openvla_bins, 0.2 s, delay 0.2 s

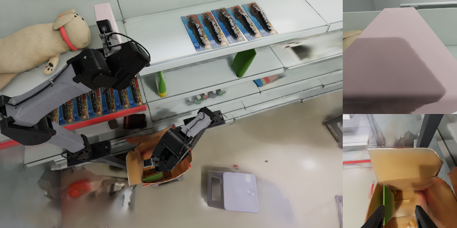R -116 287 899, -77 39 51, -21 -91 37, 43. L -195 -228 551, -29 -74 61, 96 -26 14, 47. Camera 816, 0 -39 -92

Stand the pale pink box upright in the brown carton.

132 122 121 128 128 131 119 130 134 122 126 134 139 10
